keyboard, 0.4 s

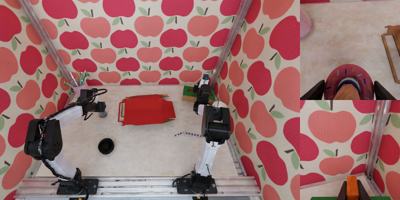R 336 654 712, 25 3 97, 97 -1 -25, 14. L -356 757 593, 5 76 65, 100 0 -7, 73. Camera 861, -1 76 65, 100 2 0

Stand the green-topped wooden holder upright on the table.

R> d7 f33 w3 i1 x14 L> x5
